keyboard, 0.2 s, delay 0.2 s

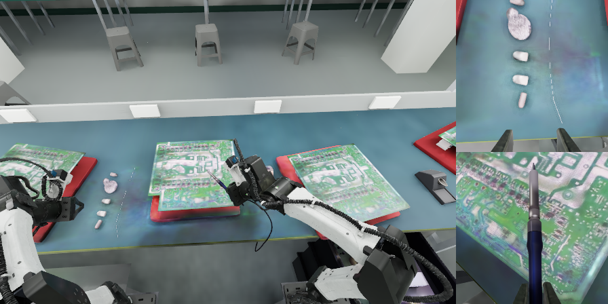R 7 649 367, -55 72 42, 76 22 62, 12. L -492 631 297, 1 85 52, 100 -3 3, 35. Camera 830, 0 77 64, 100 0 0

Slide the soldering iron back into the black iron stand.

R> d53 f12 s1 k6 e12 j3 x12 L> a1
